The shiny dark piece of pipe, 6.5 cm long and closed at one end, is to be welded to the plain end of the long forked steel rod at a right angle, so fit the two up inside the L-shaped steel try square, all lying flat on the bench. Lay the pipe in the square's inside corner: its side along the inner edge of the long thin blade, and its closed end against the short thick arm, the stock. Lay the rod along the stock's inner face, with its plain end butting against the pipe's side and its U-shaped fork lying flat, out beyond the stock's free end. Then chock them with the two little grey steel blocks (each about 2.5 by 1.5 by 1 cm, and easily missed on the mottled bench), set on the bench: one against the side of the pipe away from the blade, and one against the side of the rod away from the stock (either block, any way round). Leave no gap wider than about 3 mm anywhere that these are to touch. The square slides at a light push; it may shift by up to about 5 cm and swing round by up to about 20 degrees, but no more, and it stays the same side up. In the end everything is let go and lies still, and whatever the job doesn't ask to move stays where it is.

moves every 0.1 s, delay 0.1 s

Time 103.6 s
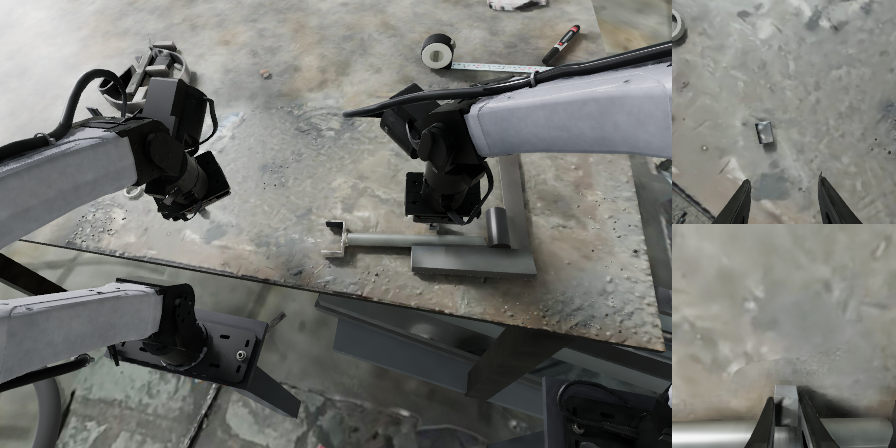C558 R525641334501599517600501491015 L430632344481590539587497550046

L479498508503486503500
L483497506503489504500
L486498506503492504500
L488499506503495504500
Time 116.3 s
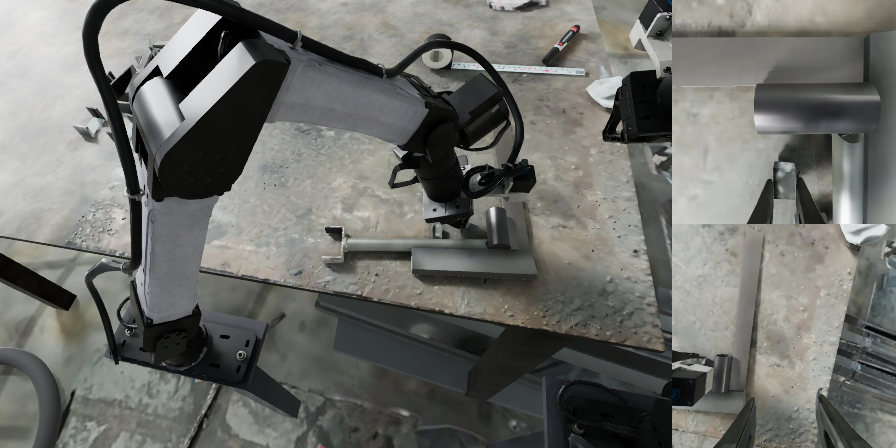C558 R577599335500591542600500501039 L535642334536593496490499401014

L513493498499503496490
L510495497499503497490
L506498497
L503499498
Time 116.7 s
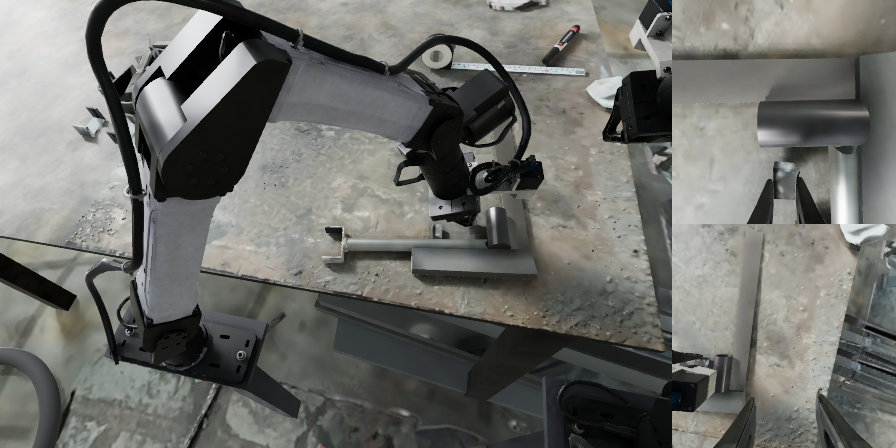C558 R577599335500591542600500501039 L538641334538592495488499401014

hold
hold
hold
hold
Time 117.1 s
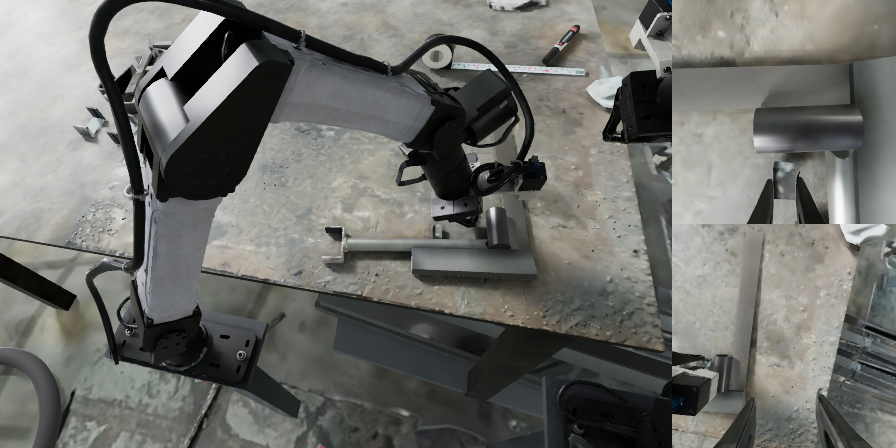C558 R577599335500591542600500501039 L539641333539592494487499401014

L500503500500498501490
L500505499500497501490
L502507498500496501490
L503507499500496501490
L501507499500496501490
L501505501500496501490
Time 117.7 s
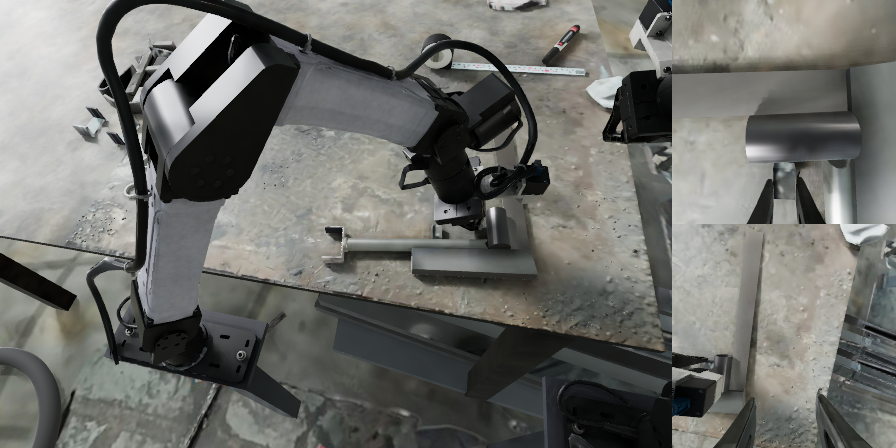C558 R577599335500591542600500501039 L540642332539592493487498401014

L501503502500496500490
L501503502500496500490
L501502502501497500490
L501503501500497501490
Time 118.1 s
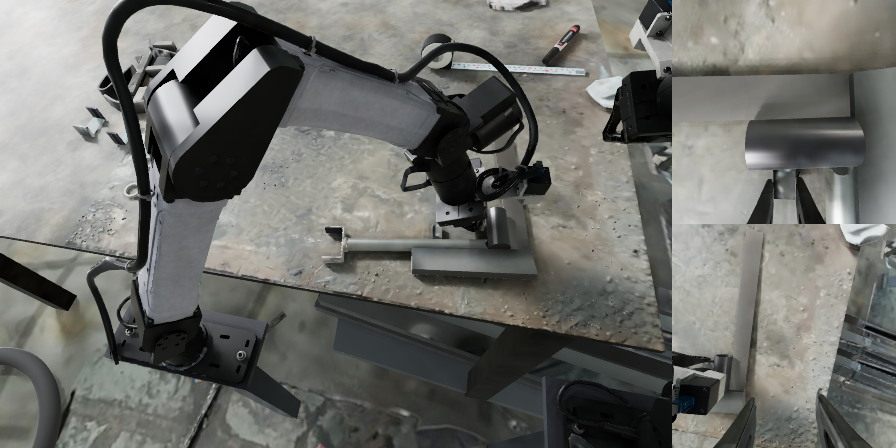C558 R577599335500591542600500501039 L541642332540592494488498401014

L500503501500497501490
L500502502501497500490
L500501502501497500490
L500501502501497500490
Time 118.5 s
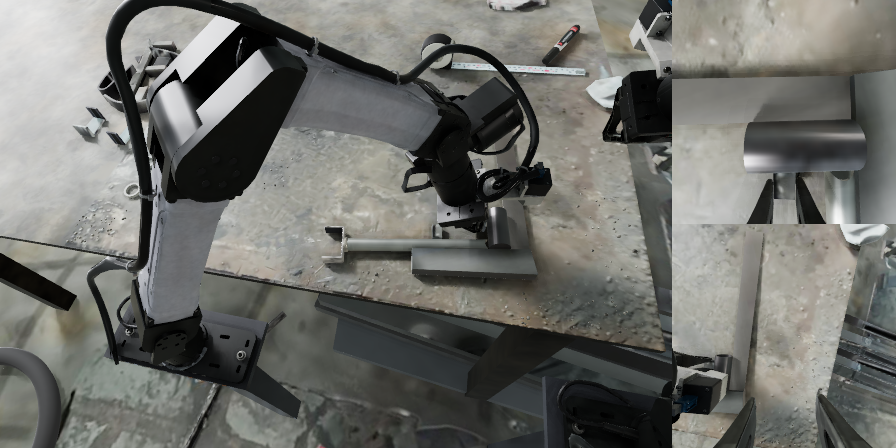C558 R577599335500591542600500501039 L541643332540592494488498401014

hold
hold
L499502500
L498502499
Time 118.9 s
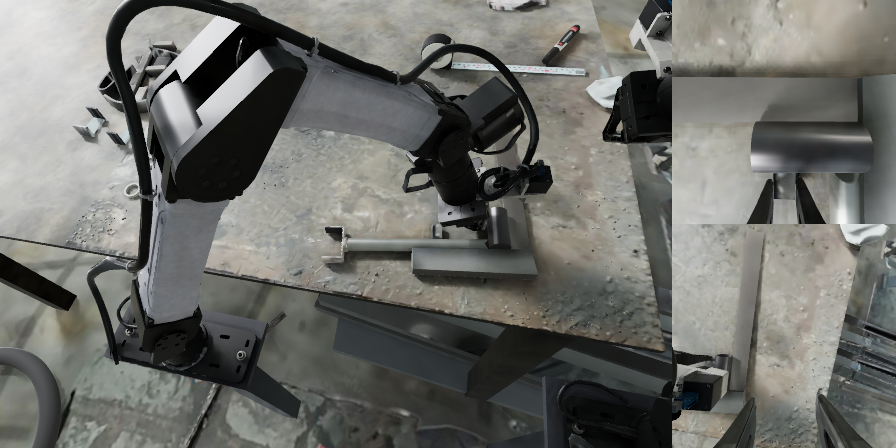C558 R577599335500591542600500501039 L542643333540592495490499400014

L498502498
L498502498
L498501498
L498501498
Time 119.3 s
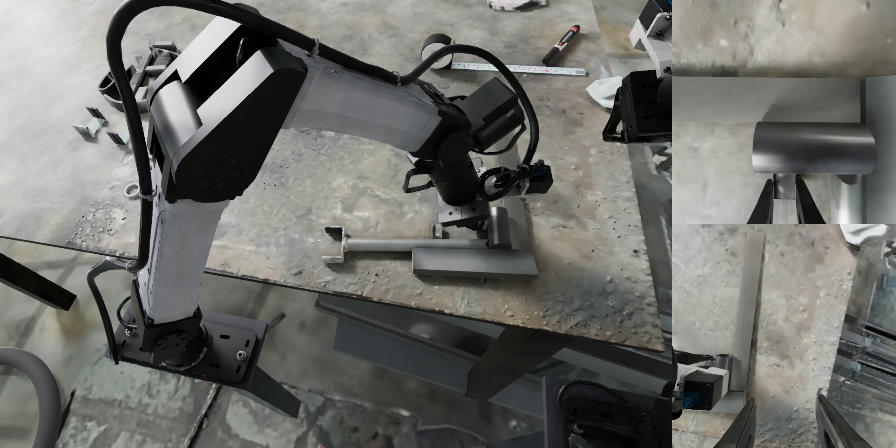C558 R577599335500591542600500501039 L542643333540591496491500400014

L498501498
L498501499
hold
L498500500
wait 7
L499500500499500501515
L499500500499500501515
L499500500499500500512
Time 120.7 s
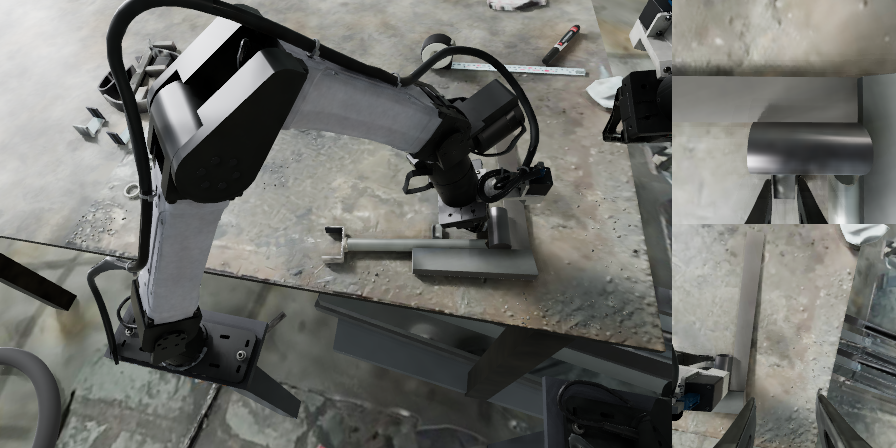C558 R577599335500591542600500501039 L541643332540592495490499400022

hold
hold
L502498501
L501495501
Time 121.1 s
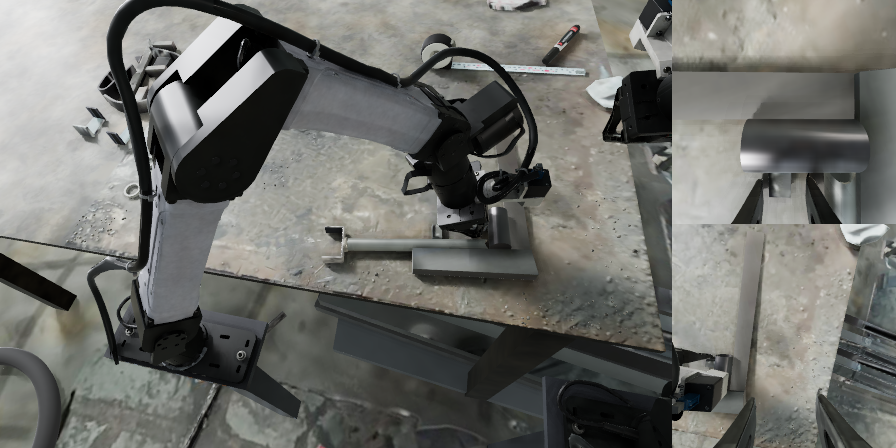C558 R577599335500591542600500501039 L541644332539592494490498400028

L500491501
L498486502
L497481502
L498476504
L500472506503500496500
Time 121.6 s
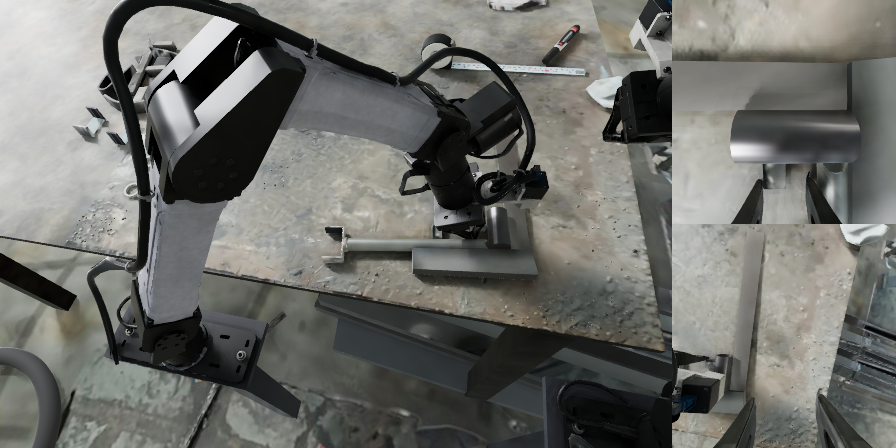C558 R577599335500591542600500501039 L539643331537593493490496401028

L491471513504498495472
L480471519506497494472
L471483522506497495492
L473492522506497495500
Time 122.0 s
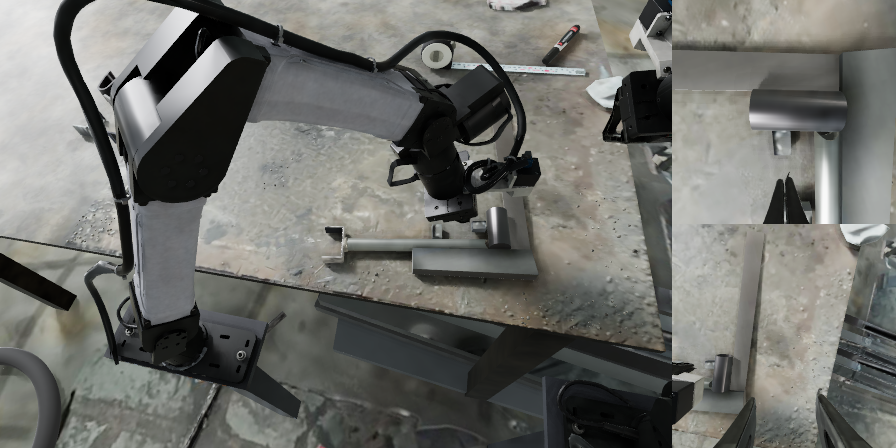C558 R577599335500591542600500501039 L535637333539592495493498400000

L477499518505498496500
L484499513504499497500
L492499507503500498500
L498500503503501498500
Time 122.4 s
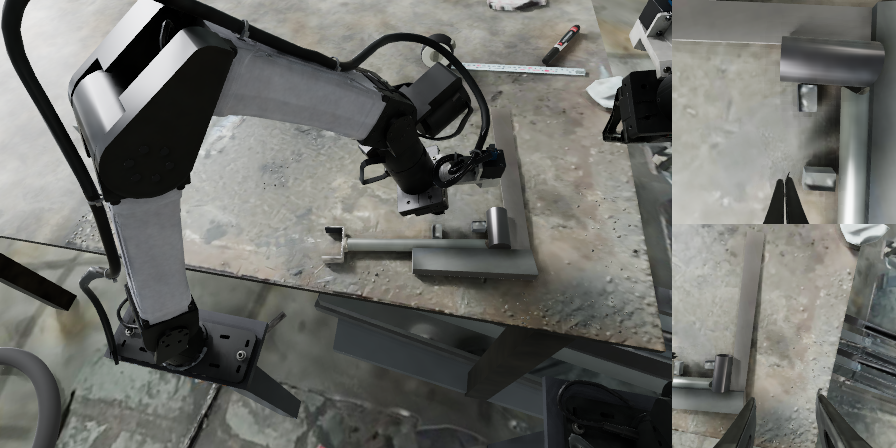C558 R577599335500591542600500501039 L527639337541591499496501400000

L500502502
L500502501502501499500
L500502501
L500503500501501500500
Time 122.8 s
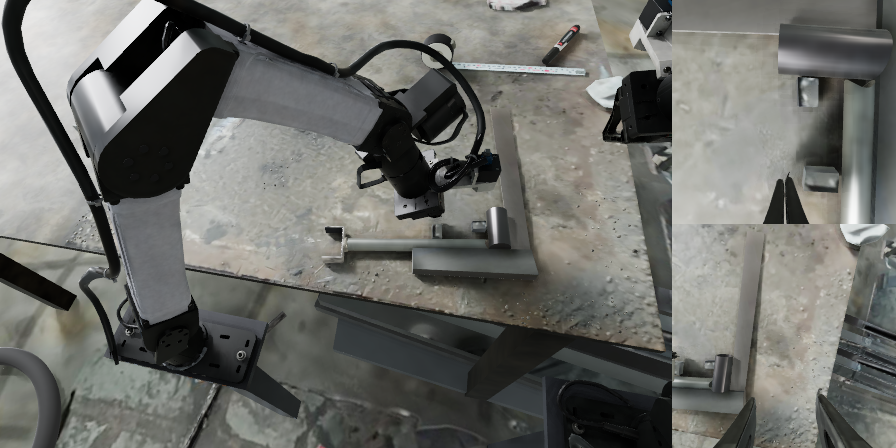C558 R577599335500591542600500501039 L526641337541591499496501400000

L500505499
L501507498500501501500
L500506499
L501505500
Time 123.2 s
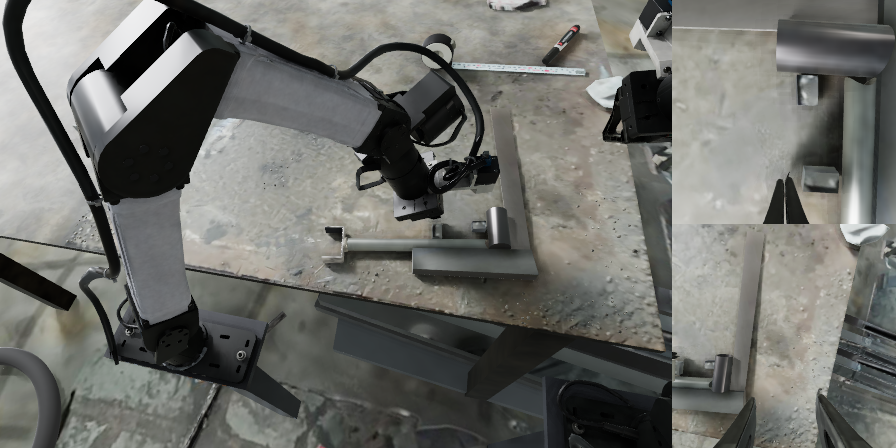C558 R577599335500591542600500501039 L526641337541591499496501400000

L501505500
L501505500
L501505500
L501505500
L501505500
L501504500
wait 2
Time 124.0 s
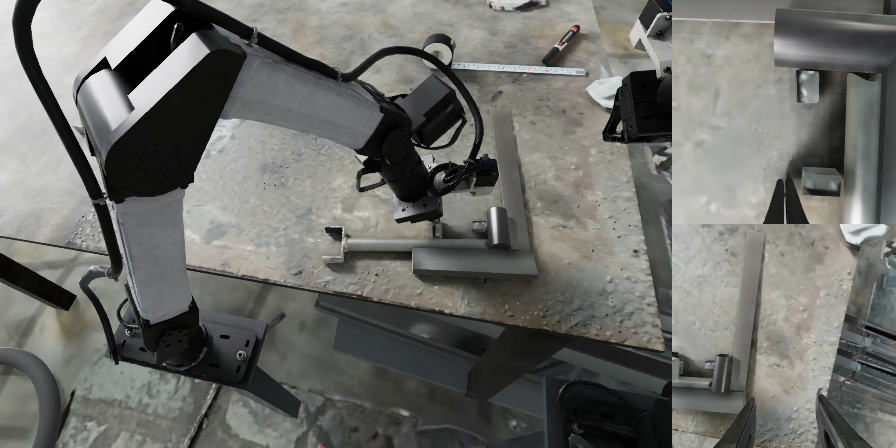C558 R577599335500591542600500501039 L526643337540591499496500400000

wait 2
L501500498
L501500496500502500500
L500500494
L499500494
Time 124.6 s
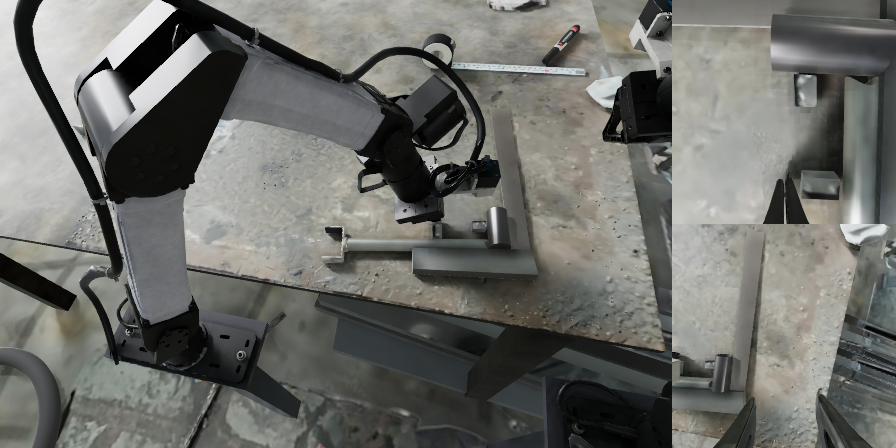C558 R577599335500591542600500501039 L526643336541591499495501400000

L499501494499501500500
L498501495
L497501495498501500500
L497501495
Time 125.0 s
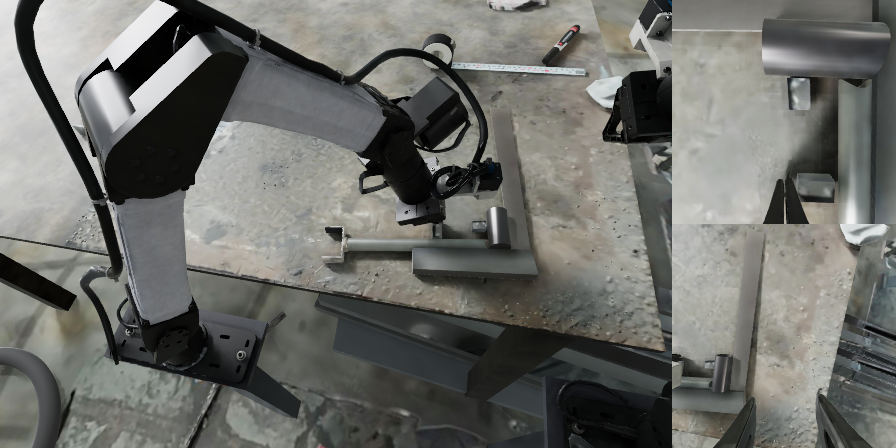C558 R577599335500591542600500501039 L527643335541591498494501400000

L497500495
L497501496
L497501496
L498500497
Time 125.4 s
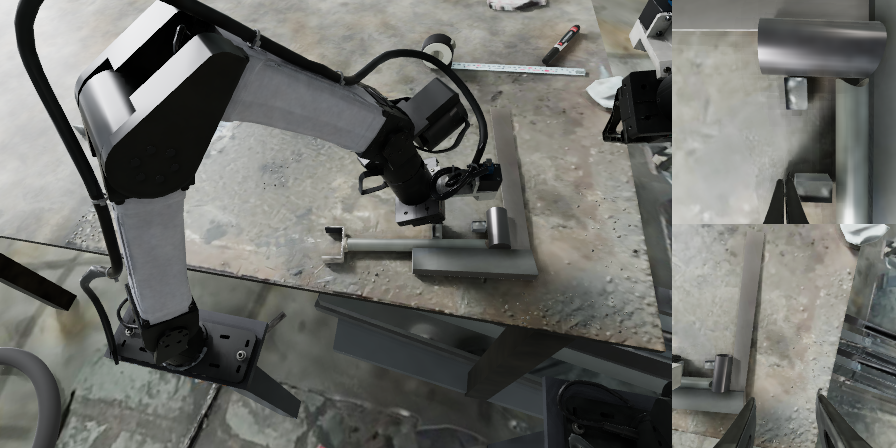C558 R577599335500591542600500501039 L526643335541591497493500400000

L498499498
L499499499
hold
L500498500
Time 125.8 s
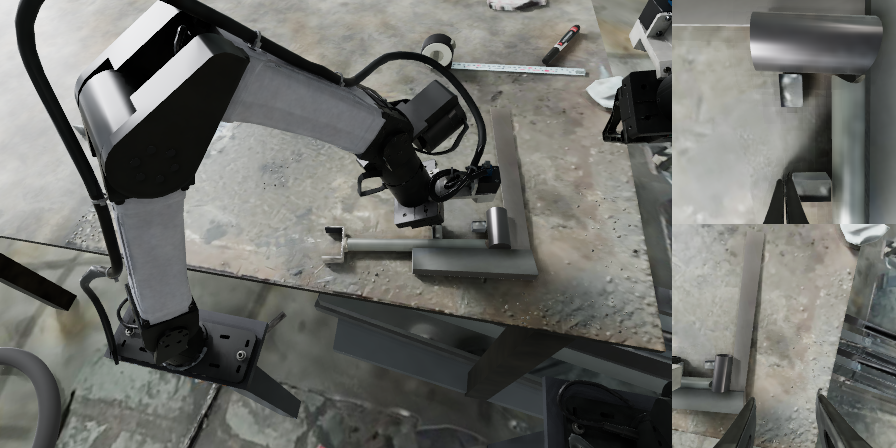C558 R577599335500591542600500501039 L526644334541591496493499400000

L500498500
hold
hold
hold
hold
hold
L500498500
L500498500
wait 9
L501499504501500500500
L501498508502499500500
L501494510503499499500
L502490513504499498500
L502486512504499498500
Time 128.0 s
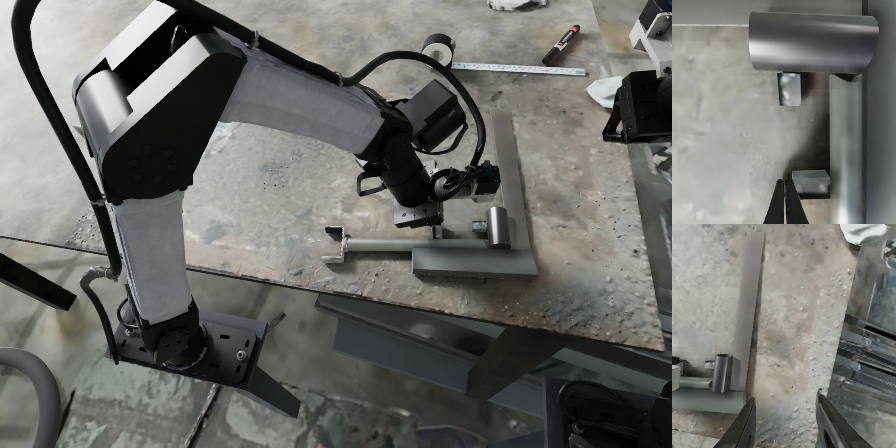C558 R577599335500591542600500501039 L526643334541591496493500400000

L502483511503499499500
L502472511503499499500
L505461513504499498500
L509450515505499496500
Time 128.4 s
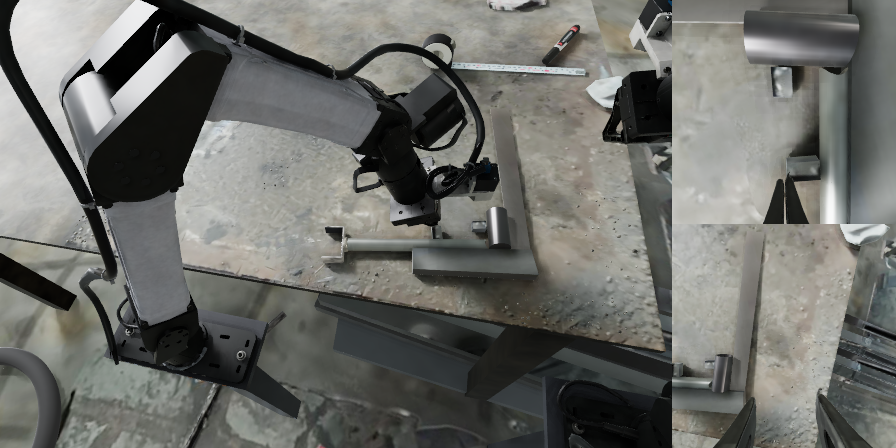C558 R577599335500591542600500501039 L524639333539592495492498400000

L511447517505499495500
L510458516505499496500
L509469515504499496500
L506481513504499497500
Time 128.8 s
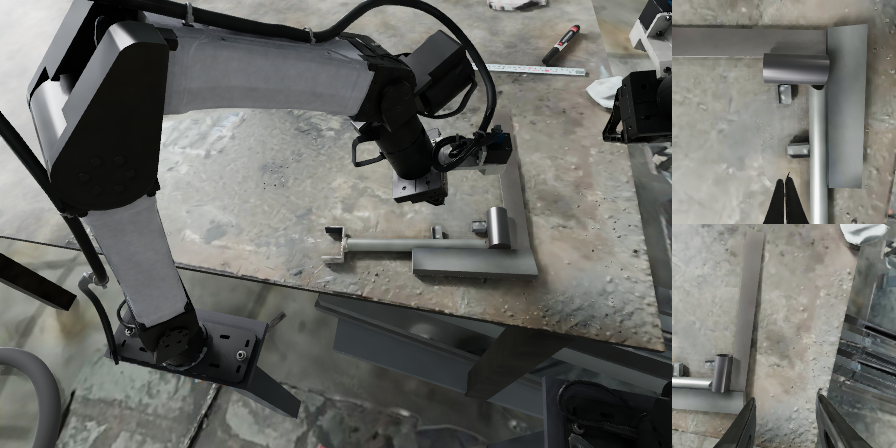C558 R577599335500591542600500501039 L525626334540591496492499400000

L505487513503499498500
L505489513503499498500
L506489513504499497500
L506490513504499497500
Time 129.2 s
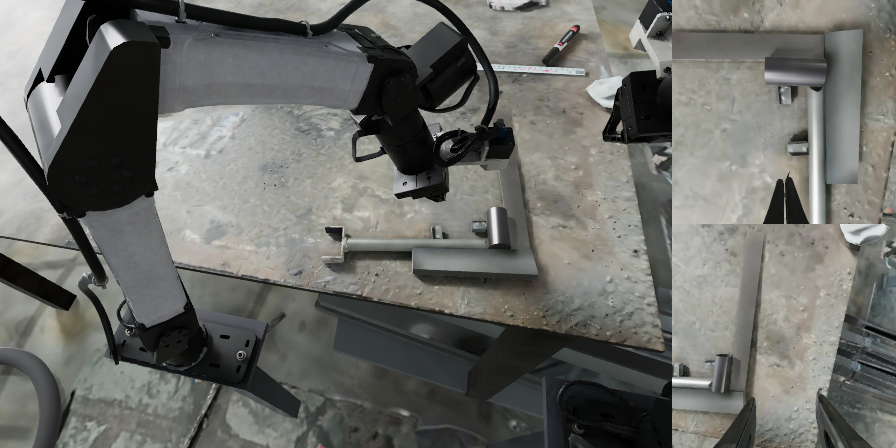C558 R577599335500591542600500501039 L525625334540592496492499400000

L505491513503498497500
L505492512503498498500
L503495509502499499500
L502498505
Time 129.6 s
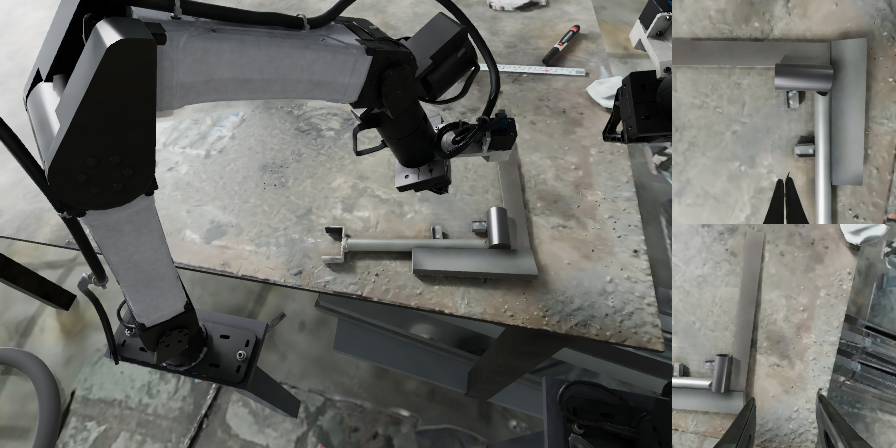C558 R577599335500591542600500501039 L527623336542591498493501400000

L500501502
L499503501
L499503500
L499503500
L500503500
L500503499
L500503499
L500503499
L500502499
L500502499
L500502499
L500502500
L500502499
L500502500
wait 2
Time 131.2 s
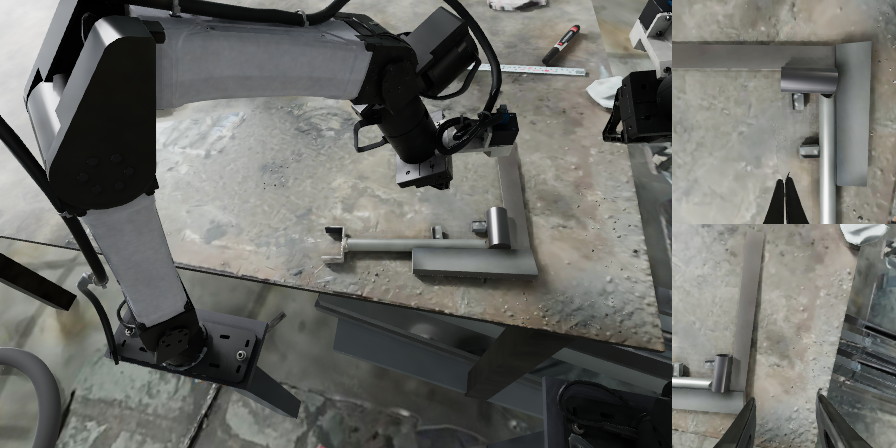C558 R577599335500591542600500501039 L527622337542591499493502400000

hold
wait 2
L500500500500500500540
L500500499500500500540
L500500499500500500528
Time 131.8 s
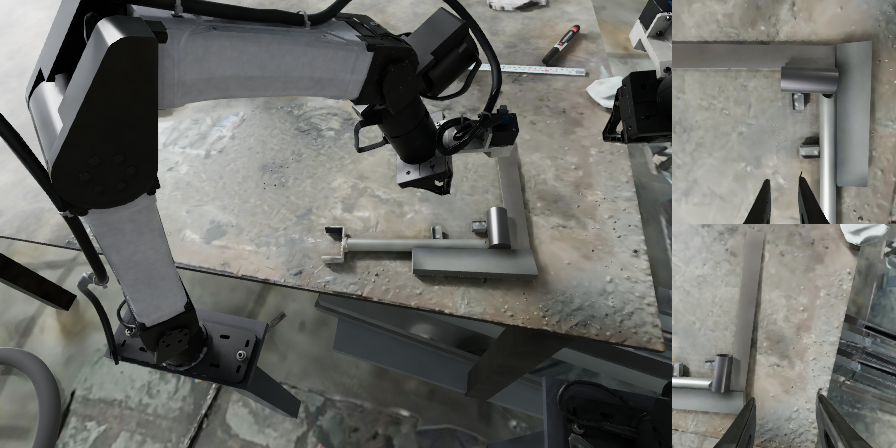C558 R577599335500591542600500501039 L527622337542591499493502400029

L499500499500500500506
hold
hold
hold
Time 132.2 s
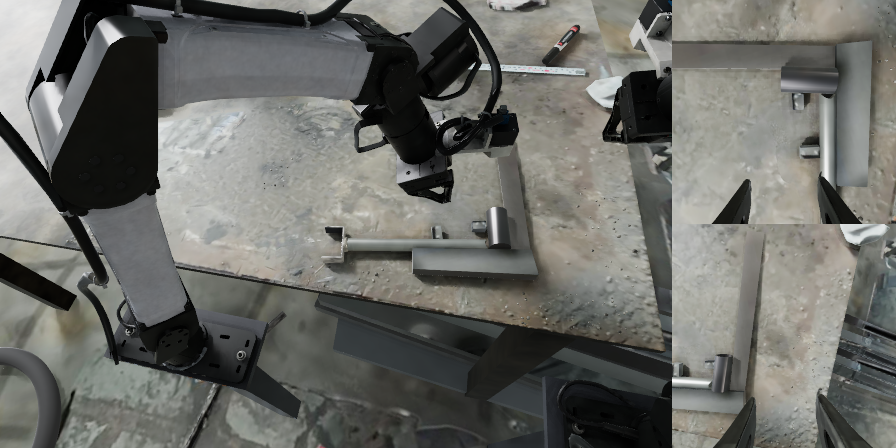C558 R577599335500591542600500501039 L527622337542591499493502400045

hold
hold
hold
hold
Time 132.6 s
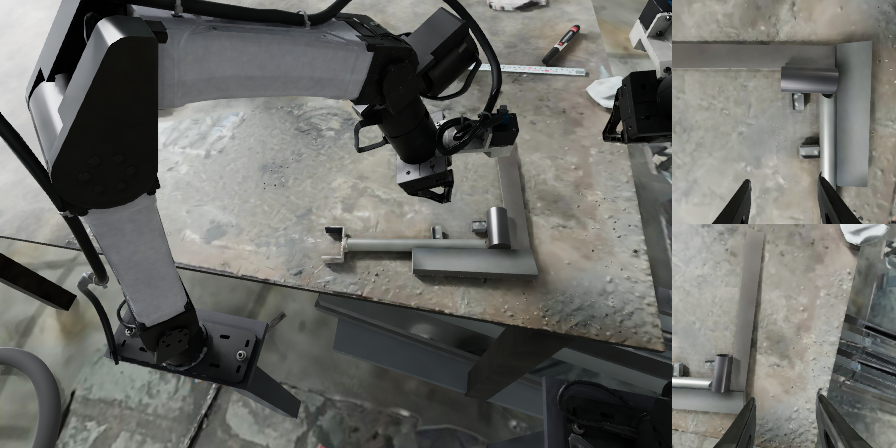C558 R577599335500591542600500501039 L527622337542591499493502400045

hold
hold
hold
hold
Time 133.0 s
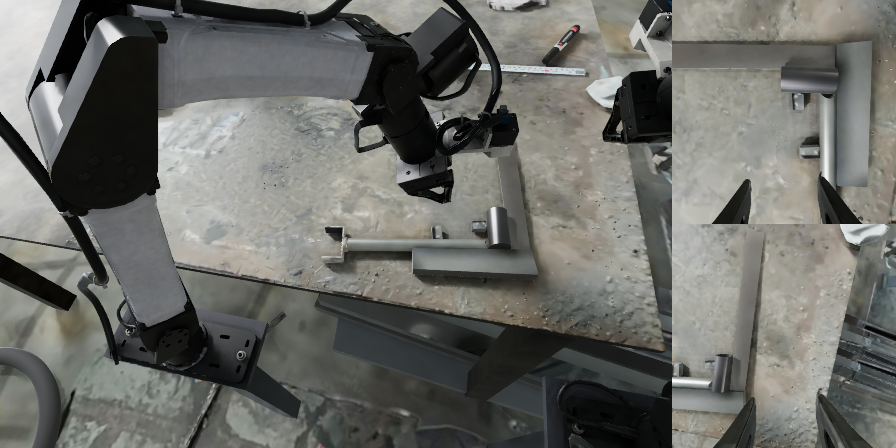C558 R577599335500591542600500501039 L527622337542591499493502400045

hold
hold
hold
hold
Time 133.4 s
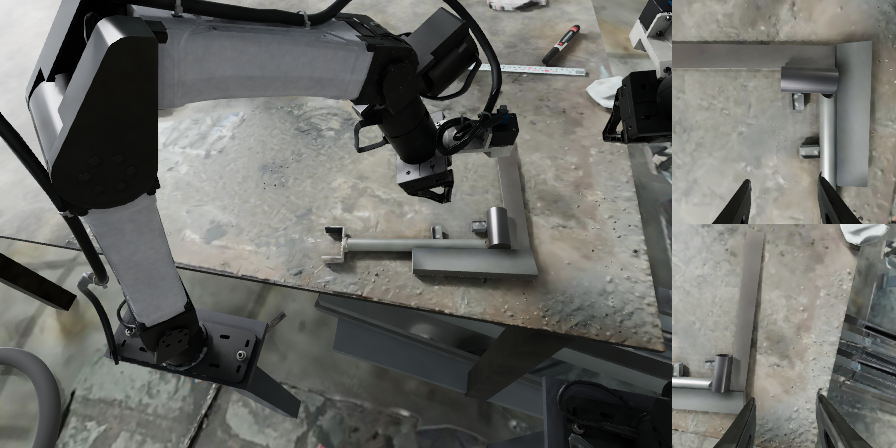C558 R577599335500591542600500501039 L527622337542591499493502400045

done
